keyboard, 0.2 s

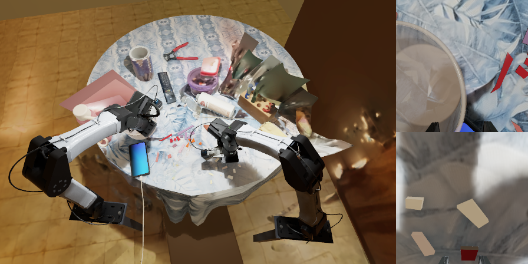R 133 905 358, 2 100 -1, -8 1 100, 26. L -203 804 467, 12 91 41, 80 16 -58, 37. Camera 924, 1 88 48, 100 -1 0

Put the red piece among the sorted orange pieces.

L> x1
